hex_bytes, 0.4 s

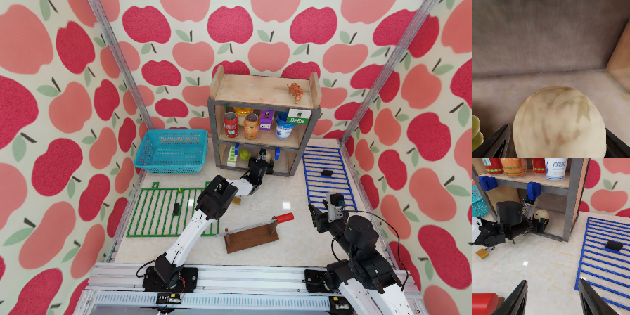R 300 662 304, -24 33 91, 97 0 26, 55. L 146 836 656, 28 26 92, 96 0 -29, 85. Camera 867, 0 78 62, 100 0 0

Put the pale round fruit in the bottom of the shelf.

8757C482F8608EC6880007937D35EB8258087E615F
